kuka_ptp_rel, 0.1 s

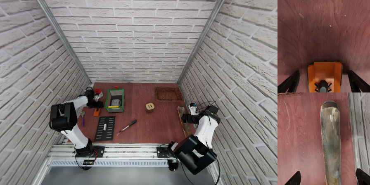R joints -48 72 58 -58 -17 -42, 218 -468 142, 42 -2 -91, -6 -100 0, 95. L joints 10 108 68 -34 2 8, 389 362 16, 25 0 -97, 2 -100 1, 88. Camera -52 -55 810, 62 -1 -78, 0 -100 1

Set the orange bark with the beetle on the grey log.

R: GRIP(94.2)
L: PTP_REL {A1 -0.08, A2 -0.04, A3 -0.11, A4 0.08, A5 -0.02, A6 -0.09}
L: GRIP(88.2)
